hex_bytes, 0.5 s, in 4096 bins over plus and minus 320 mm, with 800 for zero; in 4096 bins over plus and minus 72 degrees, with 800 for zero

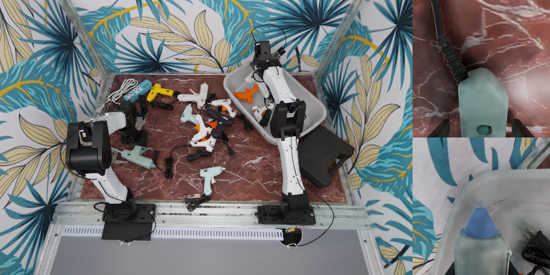R 258 797 828, 21 68 70, 64 44 -62, 40. L -319 911 478, 2 100 9, 99 -1 -15, 57. Camera 928, -1 87 49, 100 2 0

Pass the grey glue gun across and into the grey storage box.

8068007FA800800800FFF801800802800800800616
